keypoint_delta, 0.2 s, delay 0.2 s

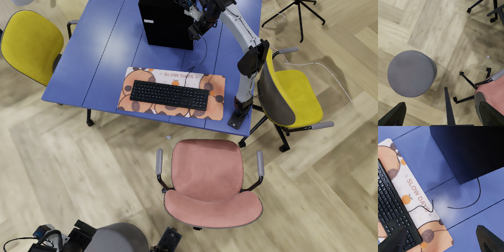R 39 795 780, -37 89 28, 62 1 78, 88. L -380 778 -111, -40 89 24, 53 1 85, 92. Camera 1074, 0 94 34, 100 0 0

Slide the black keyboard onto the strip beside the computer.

R503526473509504463489511487 L500500500
